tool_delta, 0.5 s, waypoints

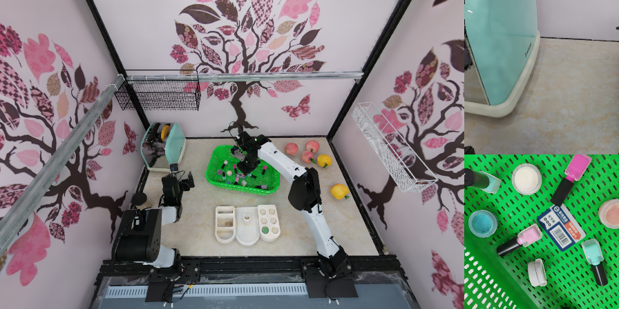R 56 777 542, -18 98 12, 73 5 69, 3. L -264 769 520, -10 32 94, 99 0 11, 94. Camera 887, -1 76 64, 100 1 0

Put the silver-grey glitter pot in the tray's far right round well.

R490494513500489618535 L500500500
